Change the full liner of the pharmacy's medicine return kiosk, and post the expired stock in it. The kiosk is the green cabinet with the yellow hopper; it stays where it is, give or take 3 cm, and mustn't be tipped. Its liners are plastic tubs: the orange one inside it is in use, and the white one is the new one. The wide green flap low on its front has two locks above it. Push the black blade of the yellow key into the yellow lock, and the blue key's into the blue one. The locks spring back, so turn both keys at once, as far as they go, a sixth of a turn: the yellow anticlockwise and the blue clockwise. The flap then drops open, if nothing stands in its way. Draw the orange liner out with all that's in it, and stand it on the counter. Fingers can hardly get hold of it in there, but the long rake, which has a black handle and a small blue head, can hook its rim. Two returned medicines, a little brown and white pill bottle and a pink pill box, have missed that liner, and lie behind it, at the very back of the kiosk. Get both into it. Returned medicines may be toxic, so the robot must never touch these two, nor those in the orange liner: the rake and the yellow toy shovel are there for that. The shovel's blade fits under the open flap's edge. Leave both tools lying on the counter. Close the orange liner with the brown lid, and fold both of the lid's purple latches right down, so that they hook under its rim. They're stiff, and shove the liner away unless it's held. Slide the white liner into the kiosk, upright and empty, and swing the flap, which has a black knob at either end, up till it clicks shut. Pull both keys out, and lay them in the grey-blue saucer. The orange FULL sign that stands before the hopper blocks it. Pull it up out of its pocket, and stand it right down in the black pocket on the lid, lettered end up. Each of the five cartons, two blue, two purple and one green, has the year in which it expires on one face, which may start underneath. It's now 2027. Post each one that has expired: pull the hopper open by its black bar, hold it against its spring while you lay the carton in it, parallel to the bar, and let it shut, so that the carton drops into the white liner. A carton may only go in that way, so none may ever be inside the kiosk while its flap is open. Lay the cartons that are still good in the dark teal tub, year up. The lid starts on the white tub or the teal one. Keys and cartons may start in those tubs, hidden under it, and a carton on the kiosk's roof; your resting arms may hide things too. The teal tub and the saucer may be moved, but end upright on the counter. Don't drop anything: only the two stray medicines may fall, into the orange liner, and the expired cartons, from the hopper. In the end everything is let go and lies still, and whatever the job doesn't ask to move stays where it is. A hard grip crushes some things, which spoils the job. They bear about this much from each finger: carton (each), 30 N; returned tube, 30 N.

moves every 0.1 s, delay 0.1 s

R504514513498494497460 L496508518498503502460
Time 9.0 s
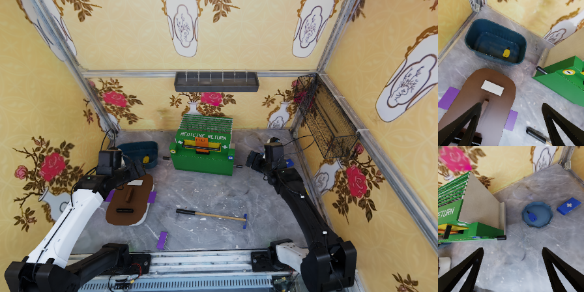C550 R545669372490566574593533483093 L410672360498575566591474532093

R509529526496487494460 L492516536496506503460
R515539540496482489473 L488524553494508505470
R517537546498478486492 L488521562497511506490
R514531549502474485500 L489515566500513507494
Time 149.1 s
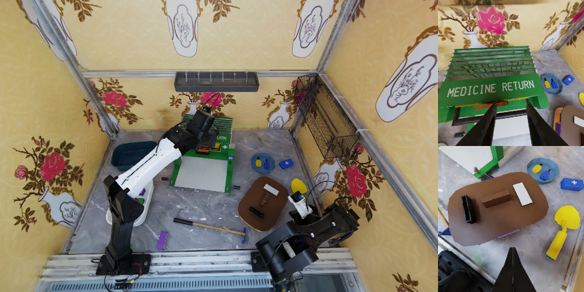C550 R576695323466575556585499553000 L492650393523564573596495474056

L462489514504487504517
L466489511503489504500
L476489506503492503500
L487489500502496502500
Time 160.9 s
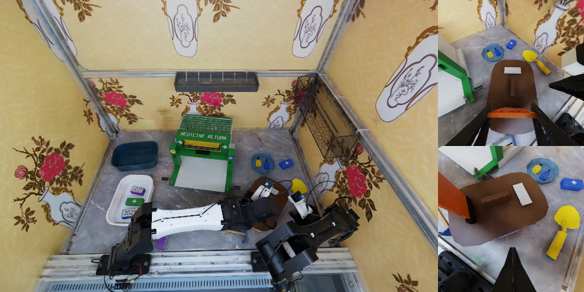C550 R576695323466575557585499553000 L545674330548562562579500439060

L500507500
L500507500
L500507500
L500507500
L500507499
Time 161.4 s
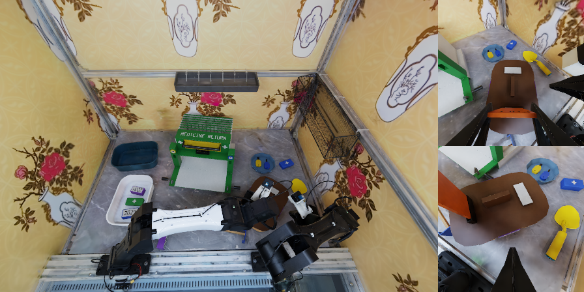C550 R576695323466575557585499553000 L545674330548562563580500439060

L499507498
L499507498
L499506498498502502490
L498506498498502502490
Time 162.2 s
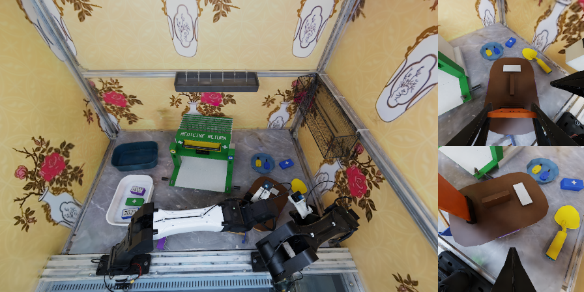C550 R576695323466575557585499553000 L545677329548563562579500439060

L500496500
L500496500
L500496500
L500495501
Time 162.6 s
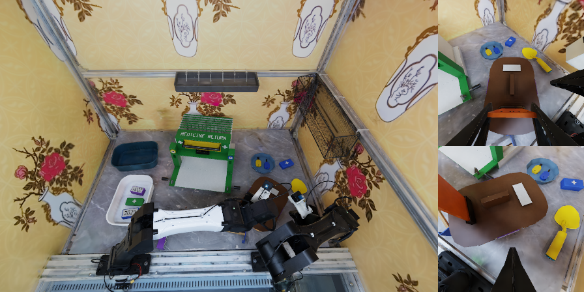C550 R576695323466575557585499553000 L545677329548563561579500438060

L501495501
L501495501
L501495501
L501496501
L501497501
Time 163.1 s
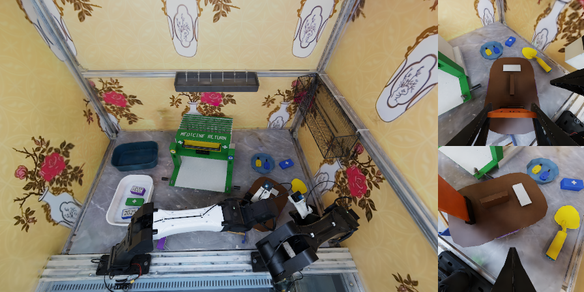C550 R576695323466575557585499553000 L545677329548563561578501438060

L501497501
L501500501
L501503501
L501506501
L501510501
L500510501
L500509501
L500506501500499499525
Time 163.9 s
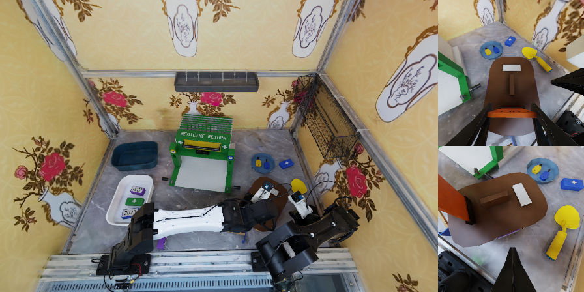C550 R576695323466575557585499553000 L545678329548563561578501438060

L500505501500499499525
L500505501500499499518
L499505501
L499506501
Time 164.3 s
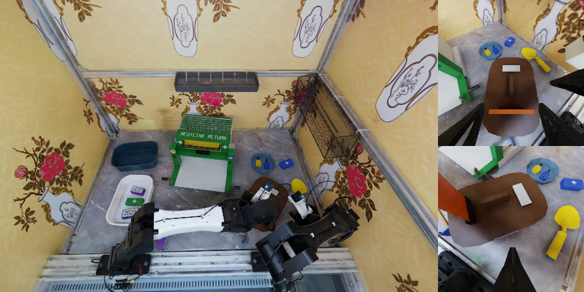C550 R576695323466575557585499553000 L546678329549563561578500438083

L498505500
L499502501
hold
hold
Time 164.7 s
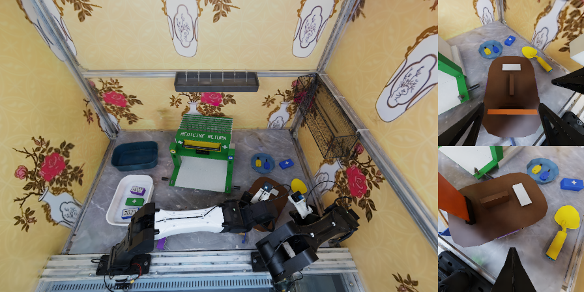C550 R576695323466575557585499553000 L546679329548563561578500438084

hold
L496478500500500502500
L492456499500500504500
L473443508499491500500
L455445516498483497500
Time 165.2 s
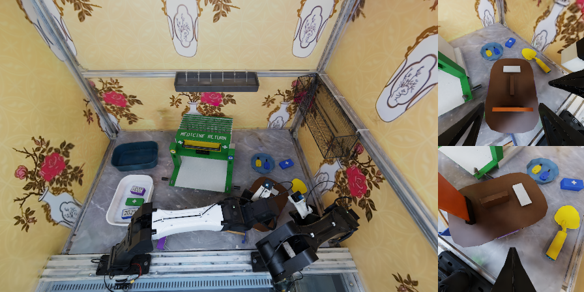C550 R576695323466575557585499553000 L545671329549562561579499439084

L431482520494476500500
L420499521492472499500
L416512518491470498492
L420515515491470497492
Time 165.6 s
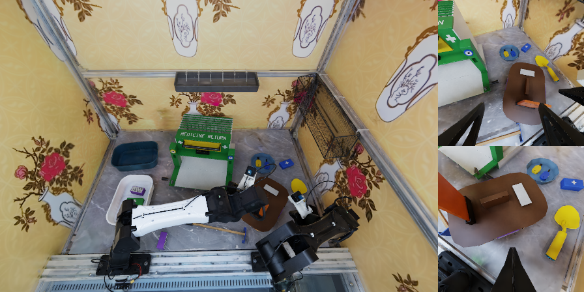C550 R576695323466575557585499553000 L531664334539564567589495454084

L424514514491469495484
L424514514491469495484
L423515513491469495486
L423516511490470495493
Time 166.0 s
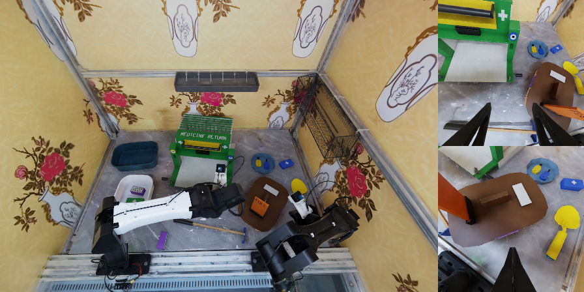C550 R576695323466575557585499553000 L505672340518571569598488487062

L423517510490470496500
L424517509489471496500
L425518508489471496500
L425520506488472496500
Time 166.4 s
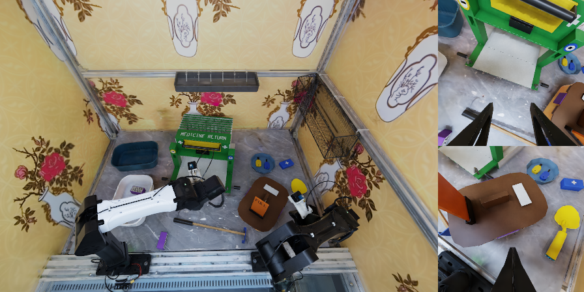C550 R576695323466575557585499553000 L481677346499576565596483520058

L426520504488472496500
L428520503488472496500
L429520503488473496500
L430521502487474497500
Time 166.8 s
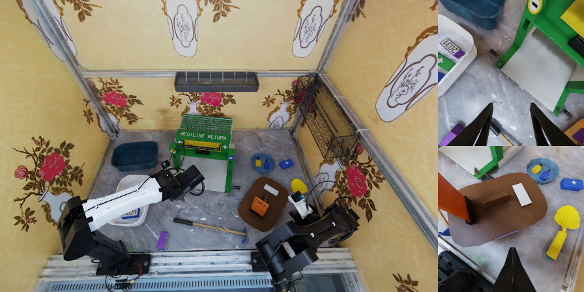C550 R576695323466575557585499553000 L457684351484582556584482551058

L431521503488474496500
L434520505489475495500
L435523504487475496500
L436526505486476496500
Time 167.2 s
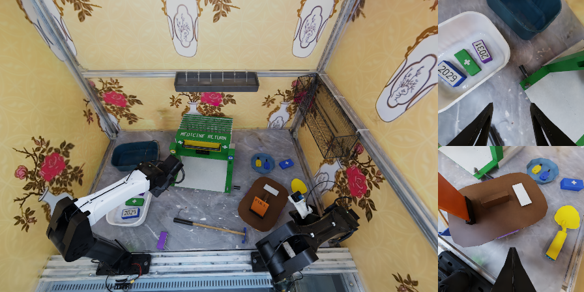C550 R576695323466575557585499553000 L433690355472587541562484577058

L438523508487476495500
L439522511487477495500
L444523506486480495500
L449522504486482495500
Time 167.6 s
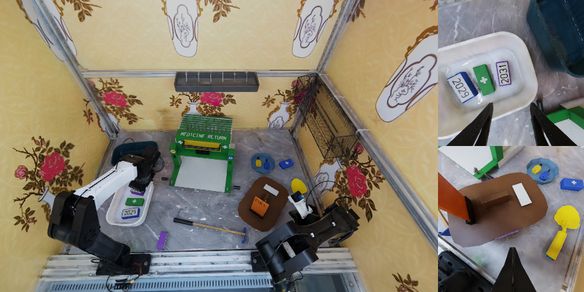C550 R576695323466575557585499553000 L409697359466591522534490594058

L470516499489490496500
L489508497492497497500
L503501496495502498500
L506498497496503498500
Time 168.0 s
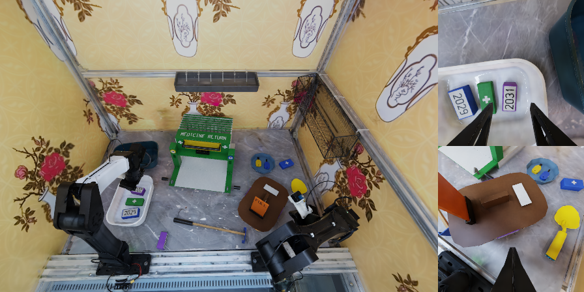C550 R576695323466575557585499553000 L397703361466593511518496598058

L506498497496503498500
L505498497496503498500
L505499496496503499500
L503501494496502500500
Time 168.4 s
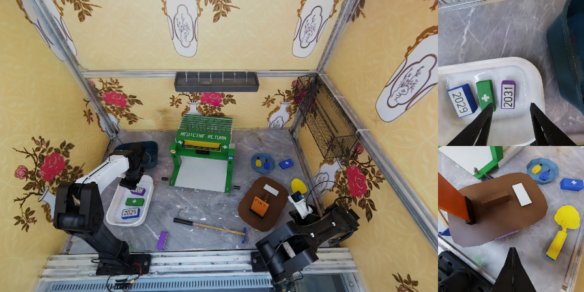C550 R576695323466575557585499553000 L398702362467594511520495598058

L502502495496501500500
L500502497
hold
hold
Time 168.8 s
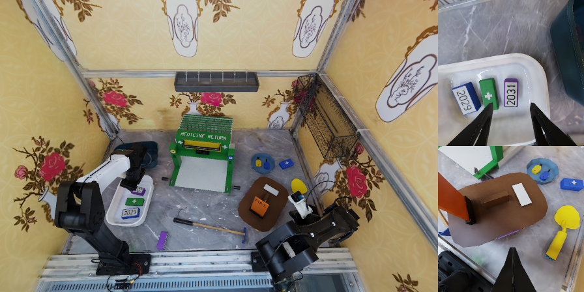C550 R576695323466575557585499553000 L399702360468594508521499598058

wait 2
L498510501
L498520500501501500500
L498526500
L499528498
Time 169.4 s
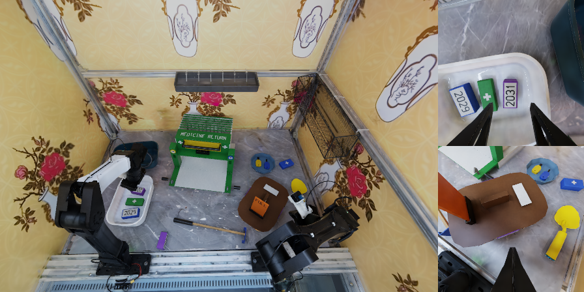C550 R576695323466575557585499553000 L399705360468594508522499598058

L499525502
L499523503
L499524502
L499524501
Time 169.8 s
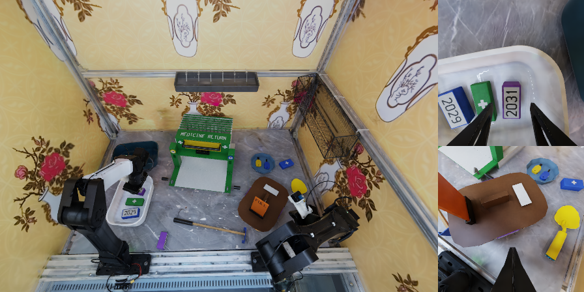C550 R576695323466575557585499553000 L399711360468594508523500597058

L499518500
L499511500
L499506500
L499505499
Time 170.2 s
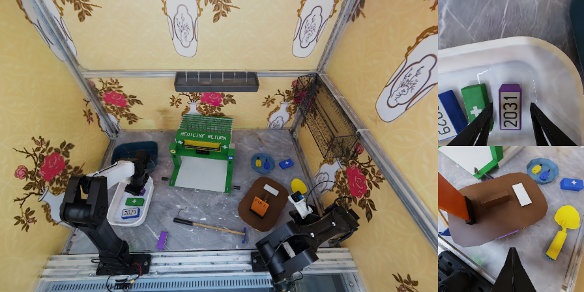C550 R576694323466575557585499553000 L399715361468594509523499597057

L498505497
L498505497
L499505497
L499503498
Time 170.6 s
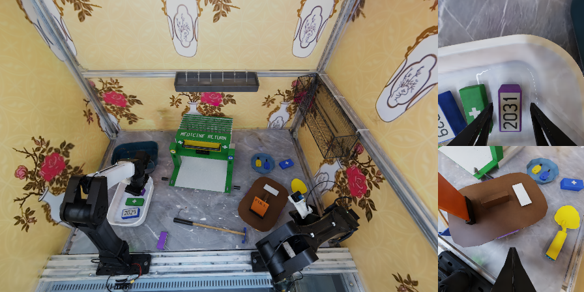C550 R576694323466575557585499553000 L399716360468594509523499597057

hold
hold
hold
hold
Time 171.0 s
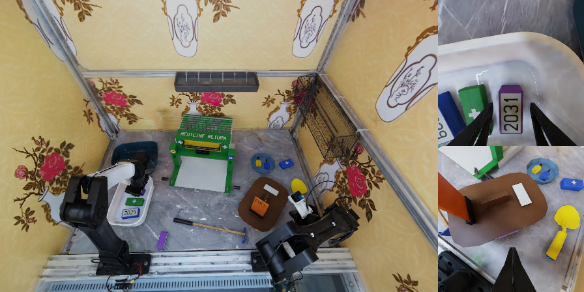C550 R576694323466575557585499553000 L399717360468594509523498597057

L499500499500500500495
L499500500500500500495
L499500500500500500494
L500499501500500500494
L500499501500500500494
